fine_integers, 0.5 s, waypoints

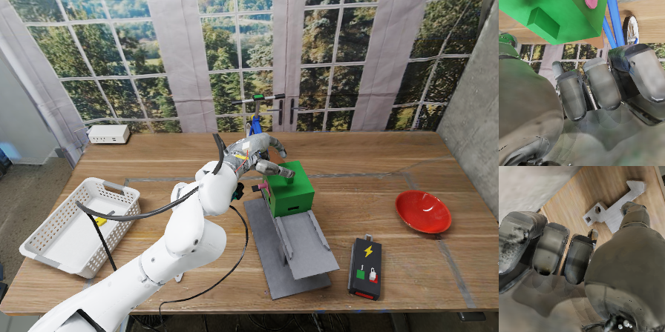R 430 -664 39, 12 -48 -87, -97 -25 0, 44, tips -41 -139 239, -39 -196 241, -11 -149 138, 9 -149 135, 27 -154 126. L 562 -22 316, 18 -62 -77, 96 29 -1, 53, tips -58 136 235, -58 198 234, -27 152 133, -6 155 129, 17 164 122. Camera 30 38 850, 70 4 -71, 5 -100 0
42951,-66421,3872,21870,-16891,5764,4377,-4066,-13928,23922,-3925,-19569,24065,-1105,-14891,13836,862,-14946,13503,2743,-15424,12593,56234,-2170,31627,15003,20369,-5592,5280,-5800,13648,23458,-5760,19849,23443,-2659,15205,13332,-577,15549,12903,1681,16381,12195

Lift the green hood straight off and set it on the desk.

43212,-65602,2823,21846,-16907,5773,4252,-4068,-13925,23923,-3927,-19577,24066,-1105,-14892,13836,862,-14946,13503,2743,-15425,12593,56239,-2167,31611,15007,20367,-5573,5617,-5791,13671,23457,-5746,19816,23441,-2659,15205,13332,-577,15549,12903,1681,16381,12195
